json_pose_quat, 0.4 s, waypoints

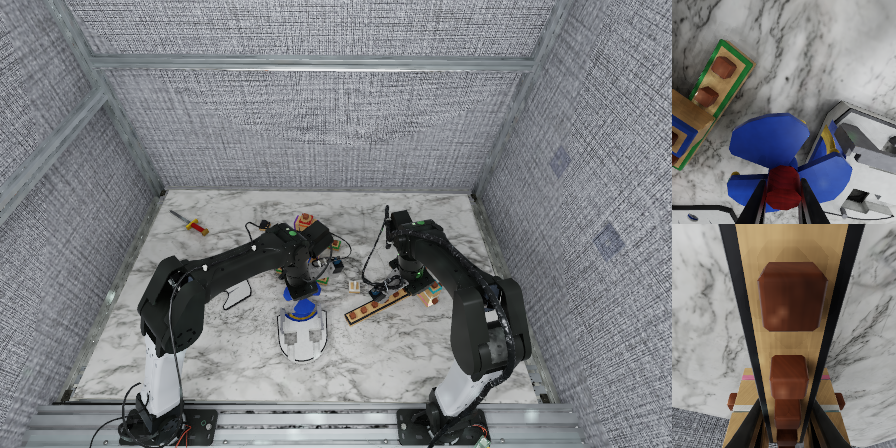R 306 -263 91, 8 -18 -98, 88 47 -2, 31. L 299 22 76, 8 -4 -100, -92 -38 -6, 24. Camera -128 -60 869, 64 -1 -77, 0 -100 1
{"right": {"position": [0.306, -0.263, 0.091], "rotation": [0.080, 0.512, 0.853, -0.059], "gripper": 0.031}, "left": {"position": [0.299, 0.022, 0.076], "rotation": [0.007, -0.829, 0.557, -0.045], "gripper": 0.024}}

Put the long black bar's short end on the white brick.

{"right": {"position": [0.307, -0.262, 0.096], "rotation": [0.085, 0.513, 0.853, -0.054], "gripper": 0.000}, "left": {"position": [0.292, 0.028, 0.065], "rotation": [0.018, -0.826, 0.563, -0.025], "gripper": 0.000}}
